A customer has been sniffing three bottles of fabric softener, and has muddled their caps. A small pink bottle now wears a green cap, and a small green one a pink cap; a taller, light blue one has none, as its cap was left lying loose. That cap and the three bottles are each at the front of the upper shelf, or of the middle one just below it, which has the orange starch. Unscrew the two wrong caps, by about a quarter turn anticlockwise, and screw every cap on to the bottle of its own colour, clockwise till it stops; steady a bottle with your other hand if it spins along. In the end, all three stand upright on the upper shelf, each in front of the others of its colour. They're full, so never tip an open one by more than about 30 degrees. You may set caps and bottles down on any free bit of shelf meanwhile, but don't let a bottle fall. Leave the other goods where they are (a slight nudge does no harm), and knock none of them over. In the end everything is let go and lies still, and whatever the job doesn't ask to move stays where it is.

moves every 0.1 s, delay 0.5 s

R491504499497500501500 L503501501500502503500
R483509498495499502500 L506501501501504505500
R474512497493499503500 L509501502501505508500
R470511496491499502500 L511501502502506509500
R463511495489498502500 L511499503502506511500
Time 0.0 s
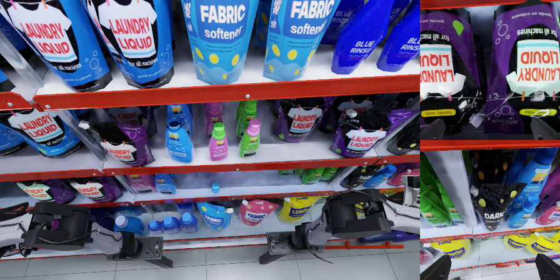C557 R644691317510556582599491494092 L352686310496555584400495499092

R458514494487498504500 L511495503502506512500
R458514494488498505500 L510493503502506511500
R455515494487497507500 L509493503502505510500
R452516494487497509500 L509494504503505509500
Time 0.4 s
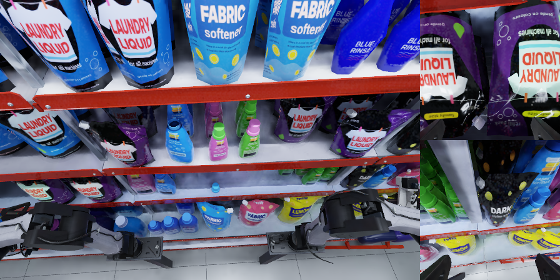C557 R639696316508561579600495494092 L353688311498554584400492502092

R448518494486497510500 L510494504503505509500
R457514495489498509500 L509493503503504508500
R456513495489498510500 L510493504503504509500
R454514495488498511500 L512493505504505511500
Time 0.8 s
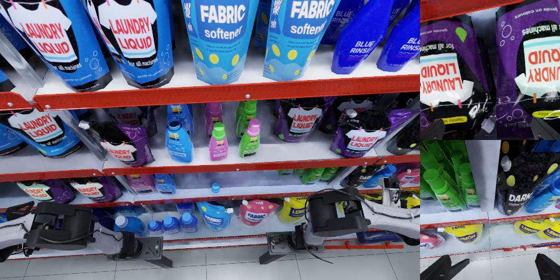C557 R629700314506570571600495496092 L355689311498554584402484508092

R447516495486497512500 L514493505504506513500
R456511495488498510500 L511492505504505512500
R455511495488497510500 L511492505505506514500
R453512496488496511500 L512493506506507515500
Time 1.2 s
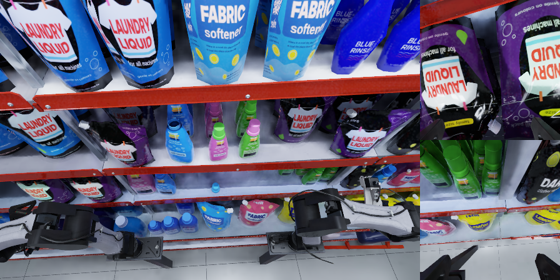C557 R618705312501578563600499500092 L357689311499554584403479512092

R445514496486494512500 L515493506507509517500
R456509495489497510500 L511492505506507515500
R456508495489496509500 L513491506507508517496
R454508496488495509500 L516491506507508519495
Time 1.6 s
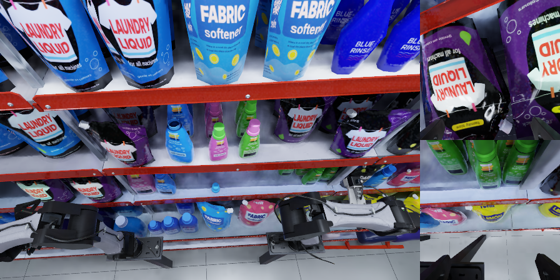C557 R606709312494584554600504504092 L361690311499554584406472517092

R454508497489493508500 L516492506507508518500
R455506495490493508500 L518492507508509521500
R456505493490494507500 L519492507508510523500
R455504492490491506500 L522494508509511526500
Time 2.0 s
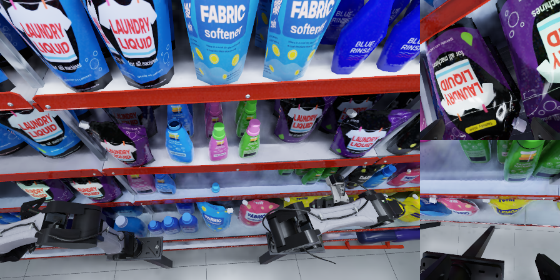C557 R594712312486588545599510511092 L365691312501552585411461525091

R456503490491491506500 L522493508509512528500
R461502488492493504500 L522493508509512529500
R465501488492493503500 L521493508509512529500
R468500488493493502500 L522494509509512529500
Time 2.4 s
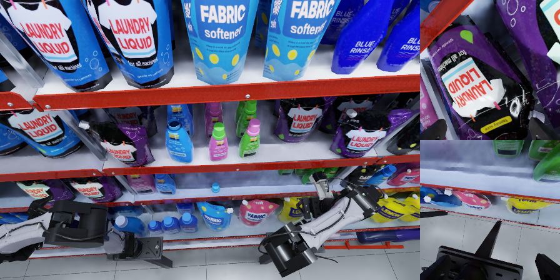C557 R582714313477590536596515526092 L371692313501550587422446532087

R473499489495494500500 L522494509509512528500
R477498492499494498500 L522495509509512528495
R479497495502494497500 L523494510509512528495
R481495498505495497500 L524495511509513528500
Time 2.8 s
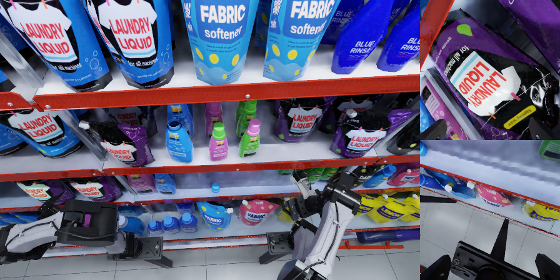C557 R567714311468591526588519544092 L379694314502546589442428539087

R482493501507496498500 L524495511509513528500
R482489504511497499500 L525495511509514527500
R481485507513497500500 L525495512509514526500
R479478510517498502500 L526495512509515526500
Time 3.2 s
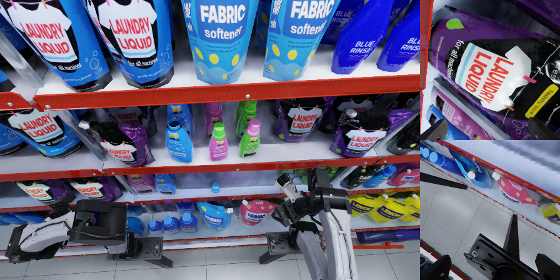C557 R557713306463592514579523558092 L386696315502543590467415542083

R476471514520500505500 L527496512509515525500
R473459517523502510495 L527496511509515524495
R471452519525504514495 L528496510509514523495
R478458521520507513500 L521494508508510517500
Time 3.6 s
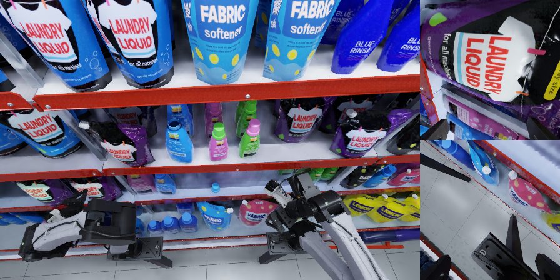C557 R551713301463592511569519570092 L392699317504541591496409542083

R480455522520509515500 L520494508508510515500
R481450523520510517500 L521494508508511514500
R480448519521507518500 L521495508508510512500
R480443520521508520500 L522495507508510513500
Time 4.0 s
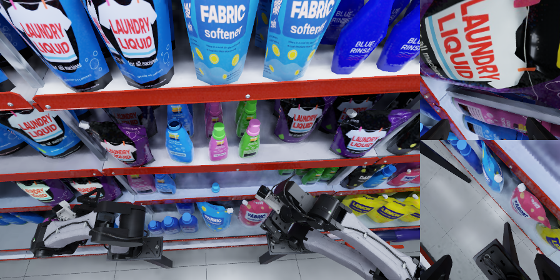C557 R544707300459589519559510580088 L399702319509540591525411537079

R482440523521510521500 L523495507508511513500
R484441522519510521500 L522495507508511512500
R485438524519511521500 L523495506509512512495
R486437524519512521500 L524495505509512512495
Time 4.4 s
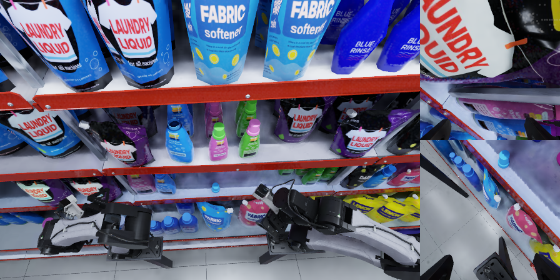C557 R539698302451582531557503582088 L404704319514540590543415531079

R487441522518512520500 L523495505508511510500
R488439523518513521500 L525495505508513511500
R489438525519515522500 L526496504508514512500
R492442523516514520500 L523496503508512509500
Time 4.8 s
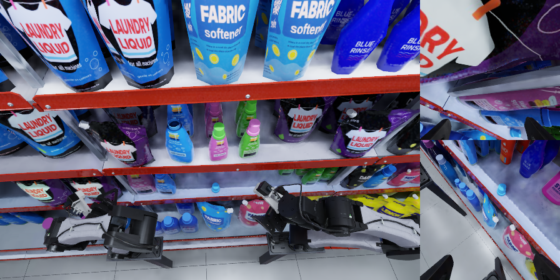C557 R535687305442569543559498581088 L408705320519541589558422523077

R493439524518516521500 L525497502508513510500
R494436526519518521500 L528497502507515511500
R496446521516515518500 L524497502506512508500
R499445523517517517500 L524497500506513508500
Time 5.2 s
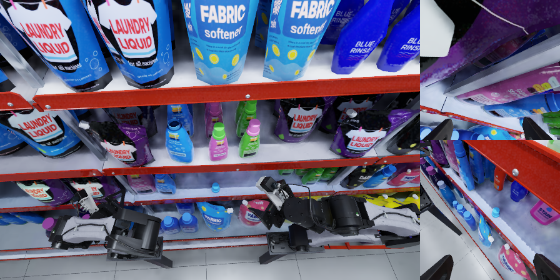C557 R531675309437554556563494577088 L414707321527541587571431511074

R501443524518519518500 L525499498506515508500
R503441527519523518500 L530500496506520510494
R505443527519525517500 L533501495506522511494
R508451526516526515500 L533501492505523510496
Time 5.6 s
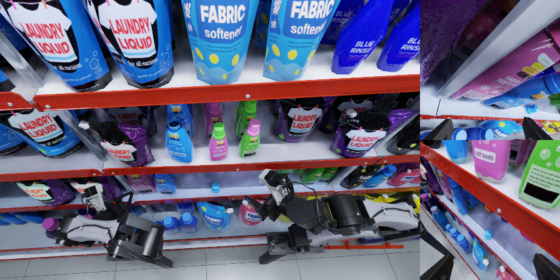C557 R528664315438538569572492569088 L419708321535541584581441496074

R510458524514526513500 L533502491505523510500
R513464523510525512500 L532502489504523509500
R514468520508523511500 L532501487503523509500
R513476514505518509500 L530501486502523508500
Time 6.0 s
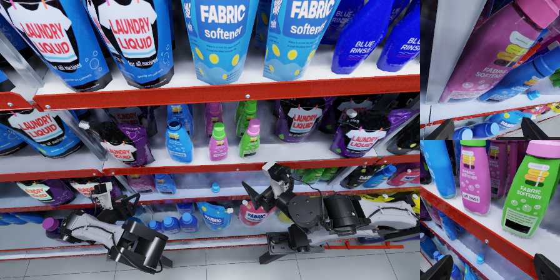C557 R526652321446519582582491557088 L425709320545542579584451478069

R512483509504512507500 L528500486502523508500
R511489506502509505500 L525497485502523508494
R510492505501507504500 L521495486503522509494
R510493504501506504500 L519491487504522510494
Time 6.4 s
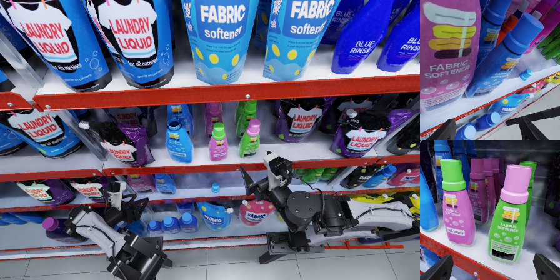C557 R526643327462505592592492539088 L434710318559545567581463454068

R509494504501505503500 L519488487505522510500
R507495503501504503500 L518485487504522509500
R505497502500503502500 L518482488504520508500
R503499501 L518477488505520508495
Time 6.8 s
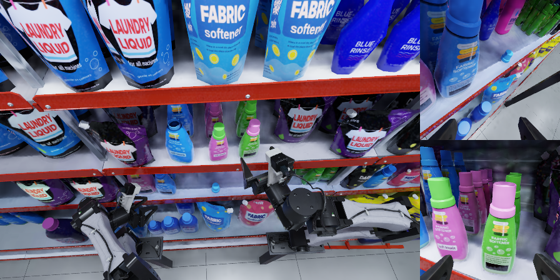C557 R527640328467502594594494533088 L442711312571550550568470433063

L519473487506519507495
L518466488507517505495
L518462488507515504500
L514466492506511502500
